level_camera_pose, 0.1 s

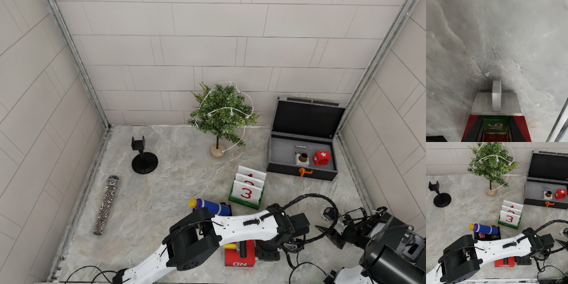R 400 870 360, -53 59 61, -63 21 -74, 42. L 178 888 266, 0 100 2, -3 2 -100, 26. Camera 922, 1 76 65, 100 -1 0
R600718340447559561437521426042 L545722317500600502497502400026

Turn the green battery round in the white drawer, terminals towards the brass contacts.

L544722317500600501497501400010
